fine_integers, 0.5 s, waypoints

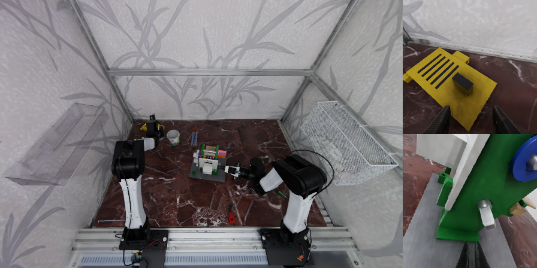R 320 -67 56, 41 88 -26, 84 -25 49, 8. L 605 353 56, 83 16 -53, 20 -98 1, 50. Camera -51 61 800, 64 -1 -77, -1 -100 0
32031,-6673,5561,-15040,-16551,-16448,794,60533,35293,5619,-26582,-2715,-14802,5011

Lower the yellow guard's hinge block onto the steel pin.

32024,-6618,5608,-15011,-16557,-16470,716,61038,37041,6410,-25900,-3070,-14982,5112
